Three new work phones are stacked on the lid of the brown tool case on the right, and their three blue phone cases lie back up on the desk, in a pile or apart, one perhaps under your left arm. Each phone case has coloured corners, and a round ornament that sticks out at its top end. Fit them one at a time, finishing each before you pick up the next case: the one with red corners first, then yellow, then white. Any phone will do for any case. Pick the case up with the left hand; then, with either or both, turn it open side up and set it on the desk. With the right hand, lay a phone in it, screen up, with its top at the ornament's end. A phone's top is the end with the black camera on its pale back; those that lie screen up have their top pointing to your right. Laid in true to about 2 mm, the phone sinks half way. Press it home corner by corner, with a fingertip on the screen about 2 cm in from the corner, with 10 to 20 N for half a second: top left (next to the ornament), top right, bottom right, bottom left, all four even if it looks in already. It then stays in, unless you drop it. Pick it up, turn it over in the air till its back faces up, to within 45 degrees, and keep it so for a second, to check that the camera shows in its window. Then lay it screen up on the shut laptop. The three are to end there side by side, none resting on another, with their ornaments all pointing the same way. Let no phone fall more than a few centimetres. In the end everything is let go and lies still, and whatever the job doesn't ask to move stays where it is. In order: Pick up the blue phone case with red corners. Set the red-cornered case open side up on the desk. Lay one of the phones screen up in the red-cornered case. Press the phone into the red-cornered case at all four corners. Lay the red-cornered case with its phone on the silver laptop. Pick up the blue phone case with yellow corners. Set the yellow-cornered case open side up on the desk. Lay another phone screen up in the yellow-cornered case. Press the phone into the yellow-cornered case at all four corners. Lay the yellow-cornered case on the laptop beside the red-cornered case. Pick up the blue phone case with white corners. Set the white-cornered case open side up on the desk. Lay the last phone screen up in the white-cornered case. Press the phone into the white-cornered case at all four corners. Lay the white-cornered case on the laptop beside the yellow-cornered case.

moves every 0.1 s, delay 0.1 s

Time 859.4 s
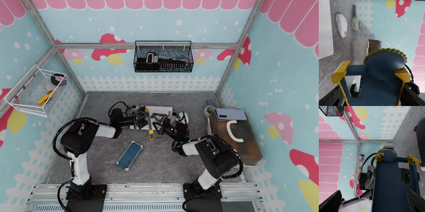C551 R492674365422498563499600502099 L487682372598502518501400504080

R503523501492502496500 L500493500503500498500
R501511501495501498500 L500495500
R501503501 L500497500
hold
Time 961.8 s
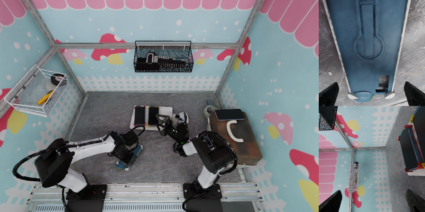C551 R496680369428502569501600498098 L452718320502600499587498450100

L496512498
L495514497
L494513497
L494512497
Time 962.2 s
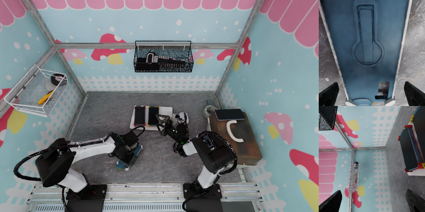C551 R496680369428502569501600498098 L452721320503600500587498450100

L494511497
L494510496
L493508496
L493506496
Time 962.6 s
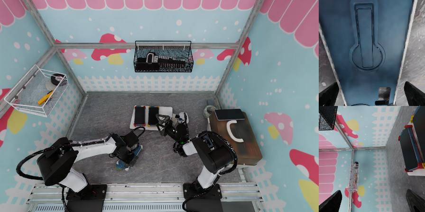C551 R496680369428502569501600498098 L452722321503600501587498450100

L493505495
L492505495499500503500
L492505495499500503500
L493504496
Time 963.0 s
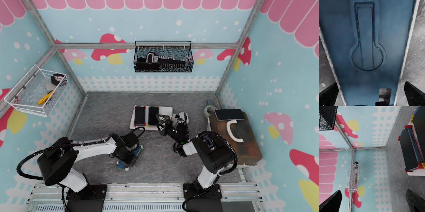C551 R496680369428502569501600498098 L452723320502600500587498450100

L496503497
L498501498
hold
hold
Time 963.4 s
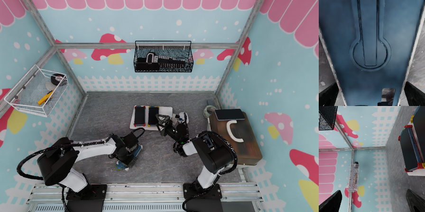C551 R496680369428502569501600498098 L451723320501600500587499450100

hold
L499500500499500500494
L499500500499500500494
L499500500499500500488
L500500499499500500488
L500500499499500500488
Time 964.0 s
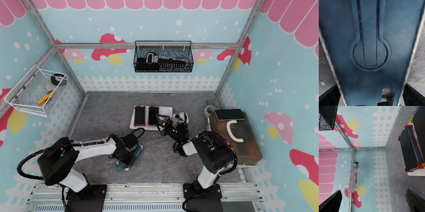C551 R496680369428502569501600498098 L451723320501600500587499450084

L500500499499500500488
L500500499500500500488
L500500499500500500488
L500500499500500500494
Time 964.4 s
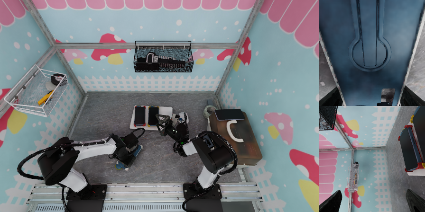C551 R496680369428502569501600498098 L451723320501600500587499450079

L500500500500500500494
L500493500500500500494
L500486500500500500504
L502470503500502497500
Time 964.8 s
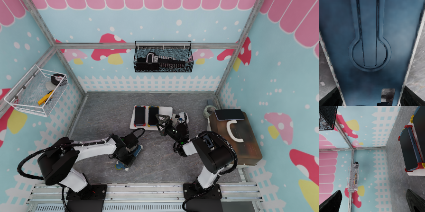C551 R496680369428502569501600498098 L450723319500600499587500450079

L505454506501505493500
L515443518505513482500
L520440527508520474500
L524444531513528470500
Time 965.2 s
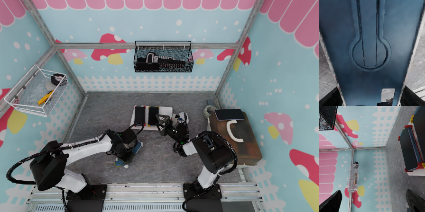C551 R496680369428502569501600498098 L452710324512599502583491444079

L529446533518534467500
L534446534525538467500
L538443539531539466500
L541445542539539467500
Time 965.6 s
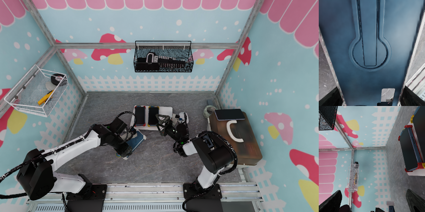C551 R496680369428502569501600498098 L457699331538592507559481422079

L541448544543539468500
L540457543548537470500
L537466541550536473500
L536469539553534475500
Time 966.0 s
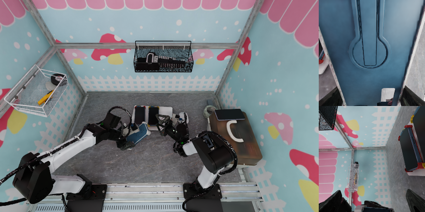C551 R496680369428502569501600498098 L465692341563575518528500404079

L537466542556533476500
L536465543559531477500
L534463542560530478500
L532461540563528480500
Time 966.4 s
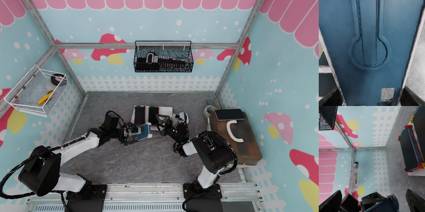C551 R496680369428502569501600498098 L472693352580554525504537407079

L531458538565527481500
L529457535566525482500
L526457532566523484500
L524455531567521485500
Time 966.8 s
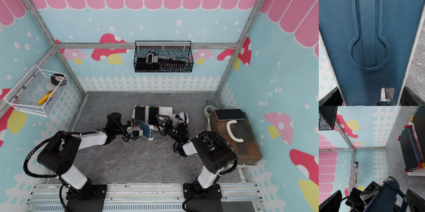C551 R496680369428502569501600498098 L480693362591532525492575435079

L523451531568519485500
L518452524559516487500
L512457516549512489500
L506463506535508491500
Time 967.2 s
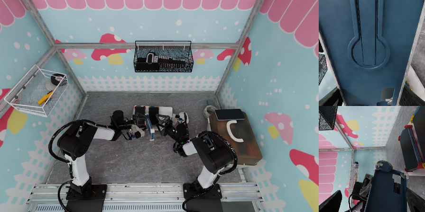C551 R496680369428502569501600498098 L486688371597512521493597477079

L503469503524506493500
L501475501517504495500
L500479502513503496500
L500481503511502496500
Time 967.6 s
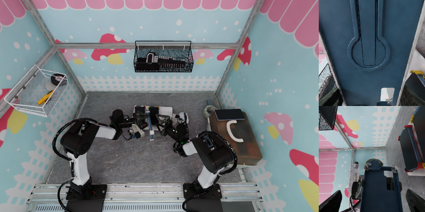C551 R496680369428502569501600498098 L487685371598507518495599490079

L500482503509501496500
L499485503508501496500
L499490501505500498500
L500495501
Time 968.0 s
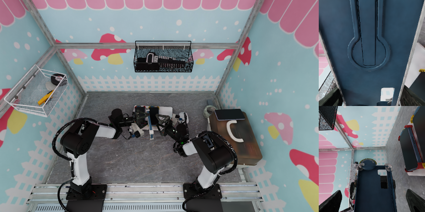C551 R496680369428502569501600498098 L487681371598502518498600498079

hold
hold
hold
hold
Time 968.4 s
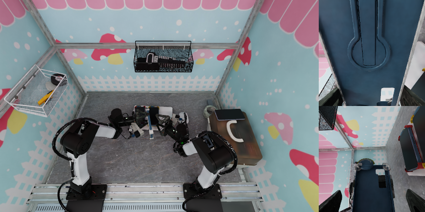C551 R496680369428502569501600498098 L487680371598502518498600499079

hold
R497500497500499500500
R493500495500497500500
R487500490500496500500
R483500487500494500500
R485500489500495500500
R489500491500496500500
R491500492500497500500
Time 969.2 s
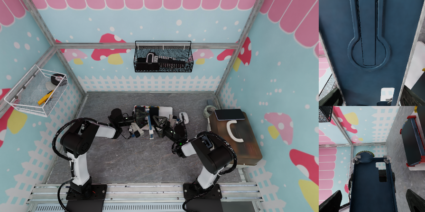C551 R492680366424502565501600498098 L487680371598502518498600499079

R490500492500497500500
R490500492500497500500
R493500494
R494500494500498500500
